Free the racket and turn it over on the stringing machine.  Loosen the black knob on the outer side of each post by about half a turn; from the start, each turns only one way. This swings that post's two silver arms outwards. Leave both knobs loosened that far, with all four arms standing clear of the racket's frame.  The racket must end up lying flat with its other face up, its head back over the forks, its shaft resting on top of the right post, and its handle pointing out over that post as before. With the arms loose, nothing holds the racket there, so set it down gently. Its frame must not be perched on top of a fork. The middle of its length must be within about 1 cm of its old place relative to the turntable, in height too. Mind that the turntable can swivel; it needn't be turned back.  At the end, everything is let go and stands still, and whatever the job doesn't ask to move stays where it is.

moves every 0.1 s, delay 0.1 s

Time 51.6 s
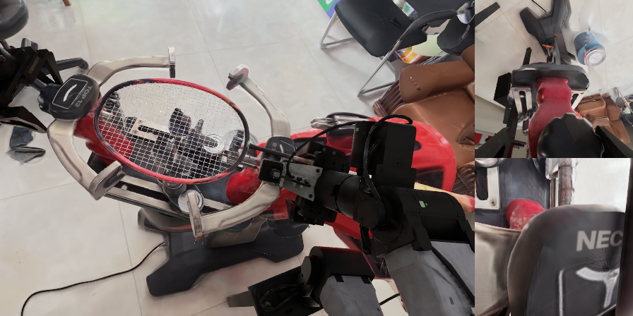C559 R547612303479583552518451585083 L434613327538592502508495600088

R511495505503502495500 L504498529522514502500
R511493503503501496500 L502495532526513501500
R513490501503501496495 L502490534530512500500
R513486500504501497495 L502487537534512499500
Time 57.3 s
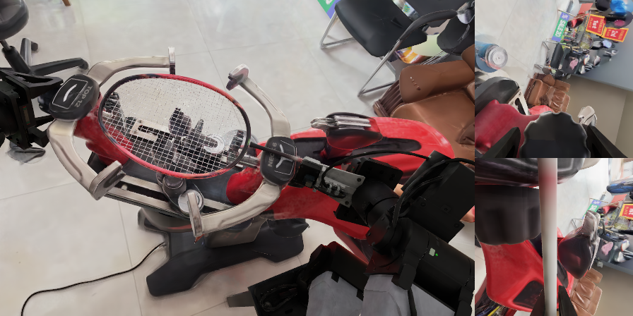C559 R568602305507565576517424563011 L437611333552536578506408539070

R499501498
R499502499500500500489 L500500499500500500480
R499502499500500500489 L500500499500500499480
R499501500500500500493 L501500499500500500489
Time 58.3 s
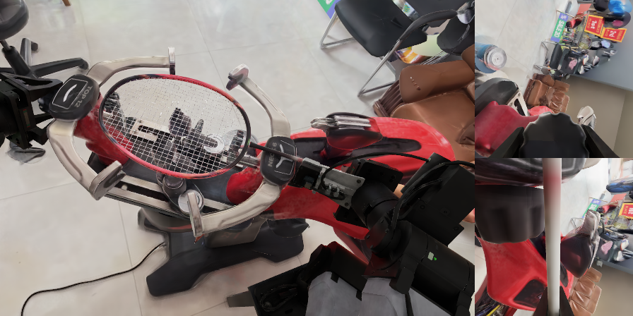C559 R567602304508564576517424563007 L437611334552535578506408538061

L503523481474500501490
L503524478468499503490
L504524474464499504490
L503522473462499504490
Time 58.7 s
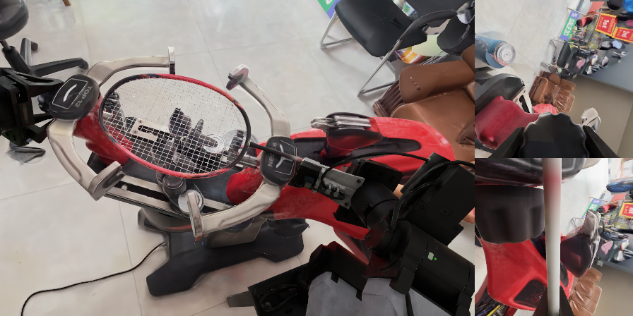C559 R567602304508565576517424563007 L437611333552548571509414551061

L503521472462498505490
L502519472463498505490
L503517473464499505490
L503515475465500505490
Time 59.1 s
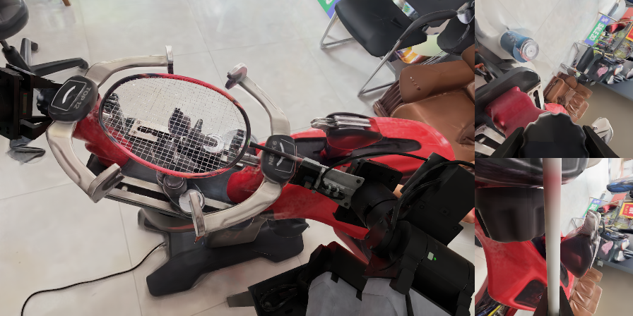C559 R567602304508565576518424563007 L436612332547567557513431571061

L503513474466500505490
L503512474466500505490
L503510473466500505490
L503508472465500505490
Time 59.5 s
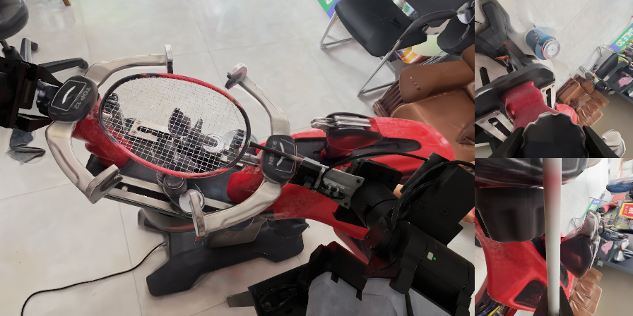C559 R567602304508564576517424563007 L436613331544579542516447583061

L503507471465500505490
L503504472467501504490
L502502473468501505490
L502501479473501504490
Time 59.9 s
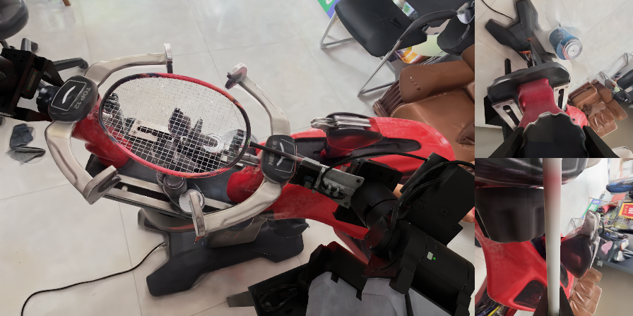C559 R567602304508564576517424562007 L436613330540589520518471594061

L502500484478501504490
L502500485483500503490
L501500487488500502490
L501500490492499502490
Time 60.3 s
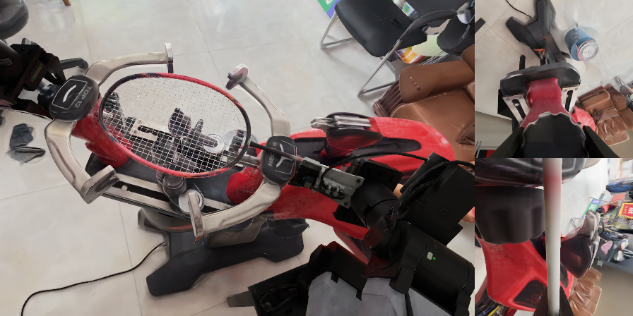C559 R567602304508564576517424562007 L436613331538592509520482596061

L501500493493500502490
L500500496495500502490
L500500499496500502490
L500500500497500502490
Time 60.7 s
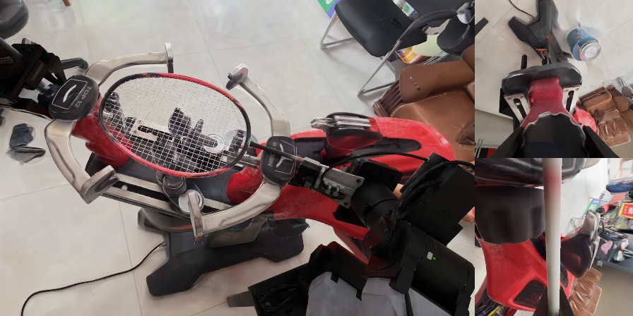C559 R567602304508564576517424562007 L436613331538592508520483596061

L500500500497500502490
hold
L500500500498500501514
L500500500498499501514
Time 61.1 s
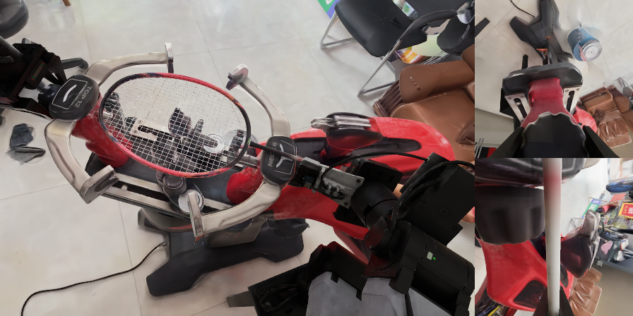C559 R567602304508564576517424562007 L436613331538592507521484597063

L500500500498499501511
L501499497
L501499496
L500500495497500501500
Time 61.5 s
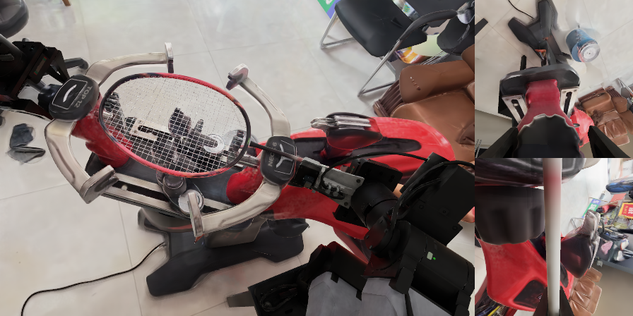C559 R567602304508564576517424562007 L436613332537592508520483597074

L500500494497500501500
L500501494497501500500
L501501495
L501501497
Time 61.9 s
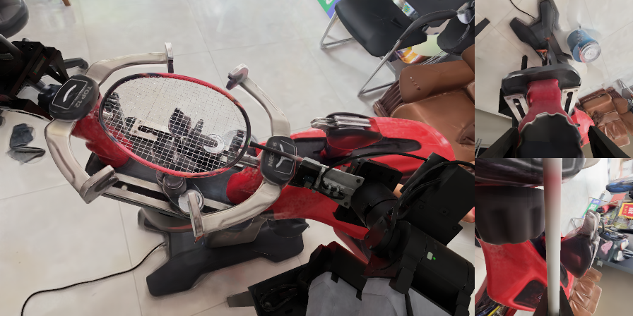C559 R567602304508564576517424562007 L436613331537593507519485597074

hold
hold
hold
hold
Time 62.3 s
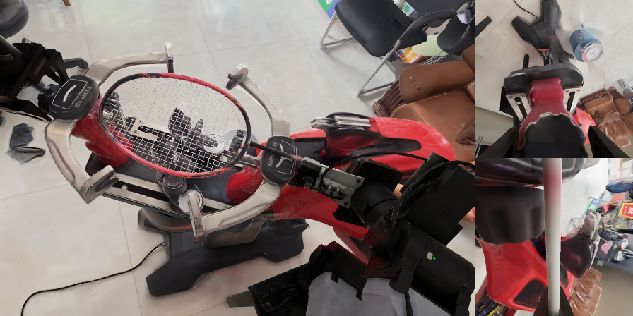C559 R567602304508564576517424562007 L436613331537593506519486597074

R500497499 L499495499501501500514
R500493499499500501494 L497490498501501500514
R499482503500498501494 L496478497504502500507
R498470508501497500494 L495467498508504499500
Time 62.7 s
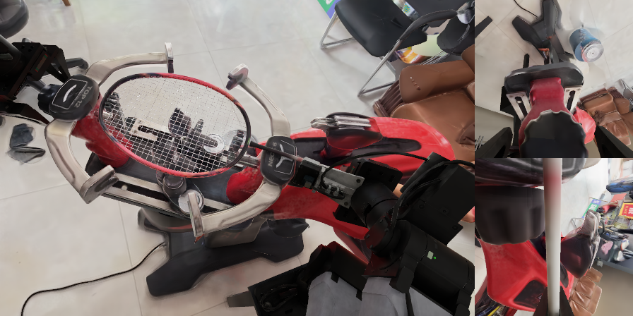C559 R568602305507565576517424563007 L436612330537593506520486597087

R499453517507493499494 L495461495514506498500
R500441524512490498494 L495453494521507497500
R502437532516486498494 L500446492527508496500
R502435538519483498494 L504442497533509495500
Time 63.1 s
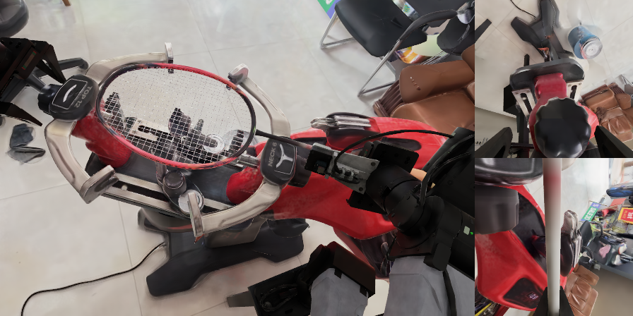C559 R569593309505565576513424564007 L434607327539592509523481595087

R503436541522481498494 L507444501536510495500
R502436541523480498494 L509449502536511495500
R502438541524480497494 L510453502535511495500
R502439542524479497494 L511453502535511495500
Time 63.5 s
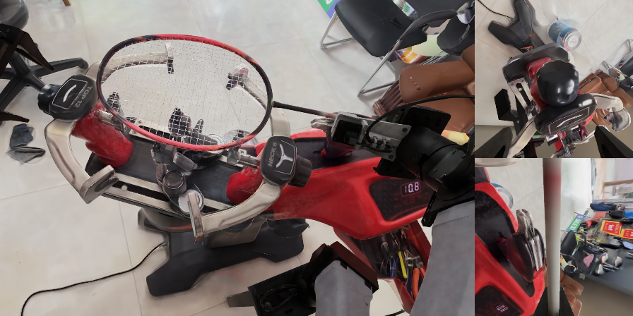C559 R574579321494554584504416554007 L436594322545585528529457585087

R502442541523480497494 L513453502536511496500
R503443540523481497494 L513452502536511496500
R500451529519484497494 L511458504530509497500
R500453529519485497494 L511459505530509497492
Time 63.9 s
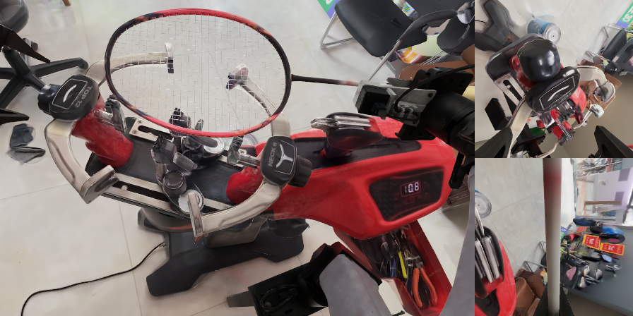C559 R577571334482543588497410543007 L440586319551575542532438572087

R501453531518485498494 L512461502531509497492
R501459527516486499494 L511465500527508497495
R502461530515487499494 L512459501530508497495
R502461532515486499494 L513456502532509498495
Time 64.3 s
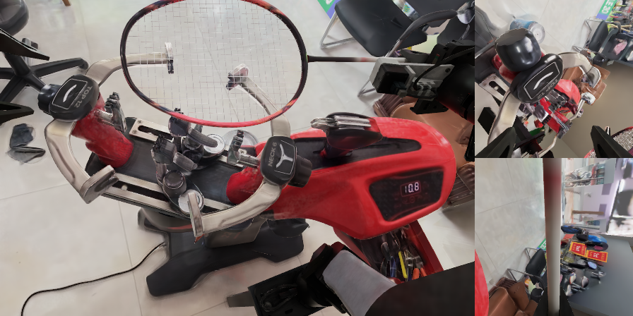C559 R581565342476535590493407535007 L442583318555567549533428561079

R501464528513488499494 L513461500529508498500
R501467531512488500494 L513460500530509498495
R500470533511489500494 L515459501532509498495
R499471530509490501494 L513463500530508498500
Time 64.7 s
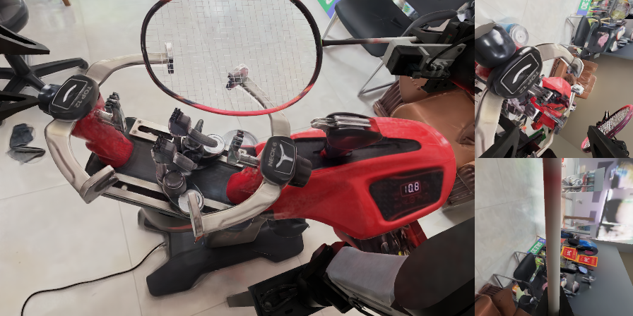C559 R585561352470529591490404527007 L446578318560557557533418547072

R500476527507492502494 L516460500532509498495
R499478525506493503494 L519457500534511497500
R497480522505493503494 L523457499535513496494
R495483517503494504494 L525456498536515495500
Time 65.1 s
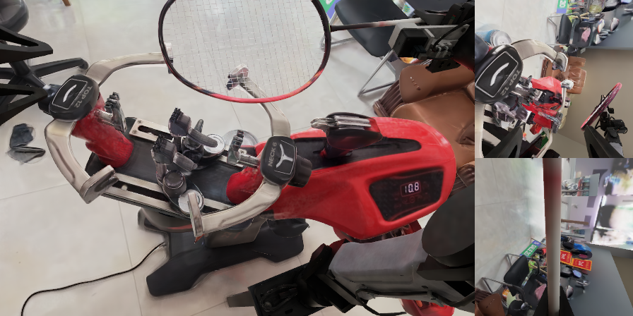C559 R589559363467526591487404523007 L450574317565542563532409527064

R493483509503495504494 L527456498536517495494
R492482504503495504494 L529455496535519495495
R491483502503495504494 L530456495535520496494
R491483501503495504494 L530457494535521496500
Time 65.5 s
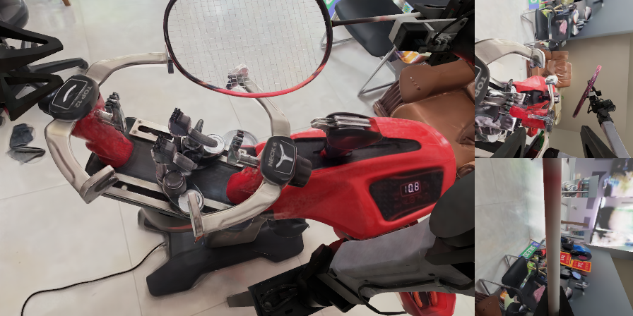C559 R589559364466526590487404523007 L455571319573525563528404506058

R491484501503495504494 L533462494533522496493
R491484501503495504494 L534467494530524496495
R492487501502496504494 L538474496526523496493
R494492500501497503494 L538478495523522497500
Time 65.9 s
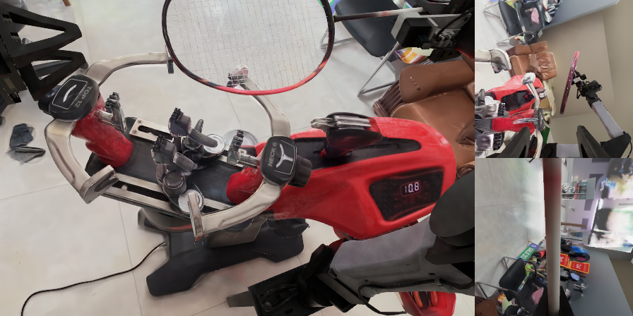C559 R588556365463524590488403521007 L464564322586505551519404478048

R497497500 L531480491521517499500
L526481490518513500500
L521480490515509501500
L521483492513507501500
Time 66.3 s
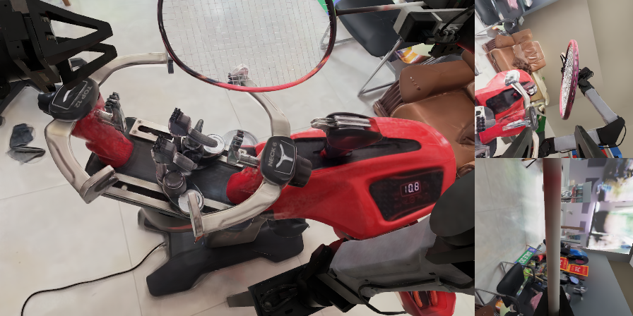C559 R587555365461523589490403520007 L472563323591498540512406468046

L518485494511506501500
L515486496511505501500
L511486496511504501500
L511485496511503501500
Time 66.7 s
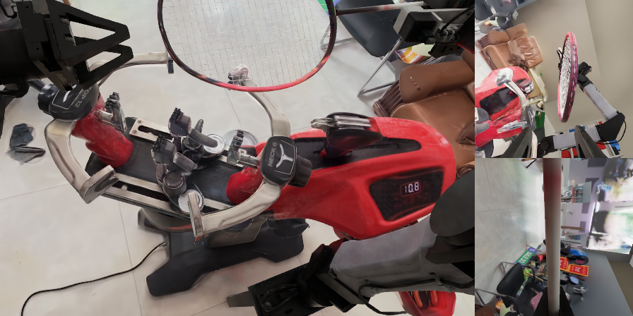C559 R587555365461523589490403520007 L477563323593497536510407466046

L511485496511503501500
L512485497511503501500
L510485497510502501500
L507486496510501501500
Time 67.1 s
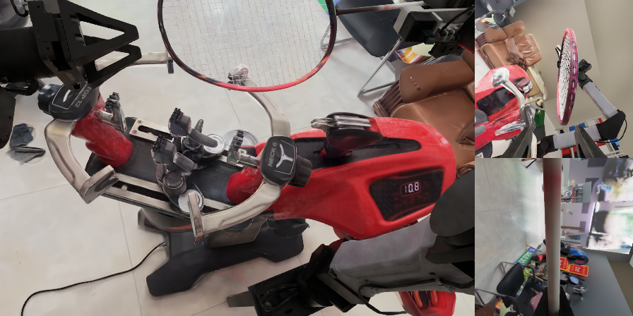C559 R587555365461522589490403520007 L479563323594497534509407465046

L504486496509500501500
L503486497509500501500
L503486497509500501500
L503486497509500501500
L502487497509500501500
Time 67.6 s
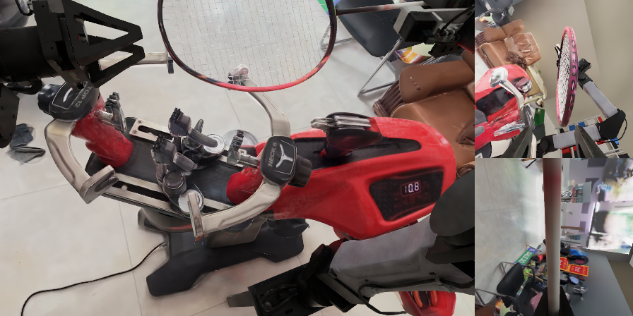C559 R587555365461522589490403520007 L480562323594497533509407464046

L501488497508500501500
L501490497507500501500
L500492497505500500500
L500494498503500500500
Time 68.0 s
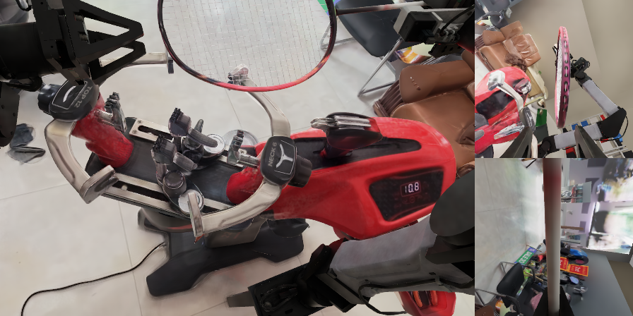C559 R587555365461522589490403520007 L480561323594495533510409459046

L500495498
L500498499
L500498499
L500498499
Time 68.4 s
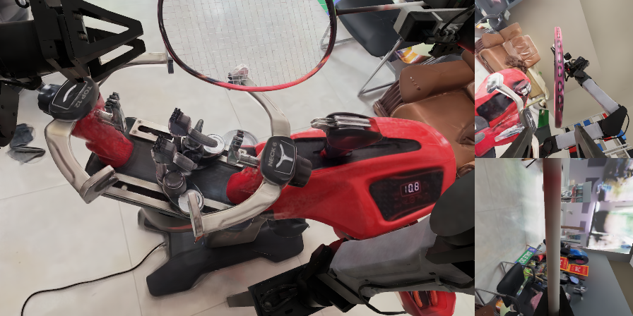C559 R587555365461523589490403520007 L480560323594495532510410457046

L500498499
hold
hold
hold
hold
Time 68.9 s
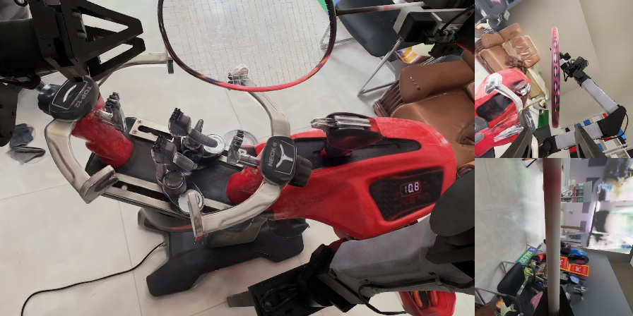C559 R587555365462523589490403520007 L480559322594495532510411456046

hold
L502502502
L503503503499499500500
L508502505
L512500506
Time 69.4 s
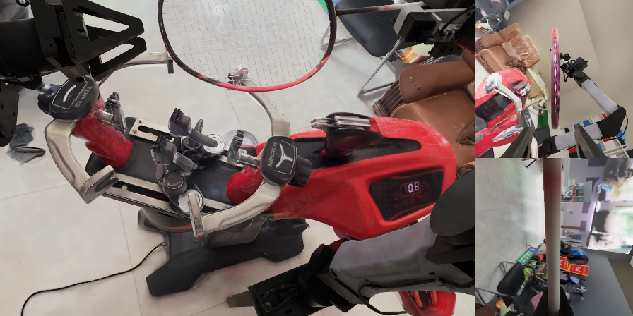C559 R587555365462523589490403520007 L481559323594495533510410457046

L514499507
L514499507
L510501506
L508502506
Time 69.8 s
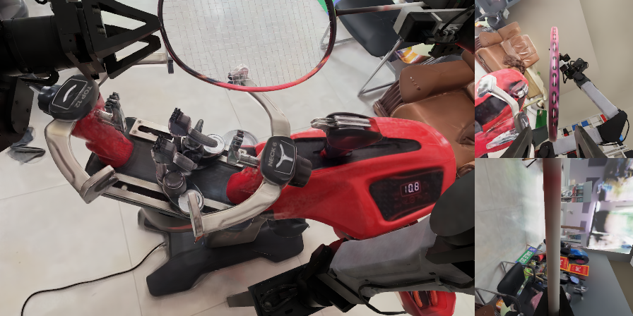C559 R587555365462523589490403520007 L486558324594495532509409458046

L507502505
L508501504
L507502504
L507502503501500502488
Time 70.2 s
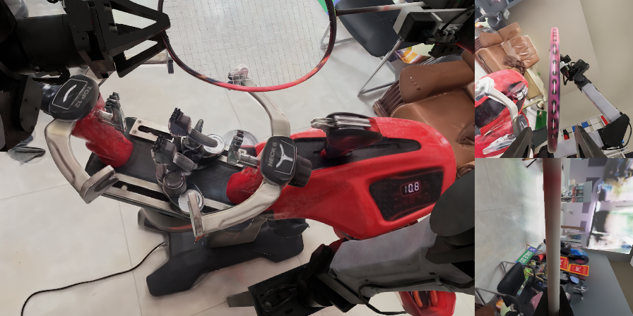C559 R587555365462523589490403520007 L489558325594495533509409459046

L506501502502501502488
L504502501502501502475
L502502500502501501481
L501503501501501501490
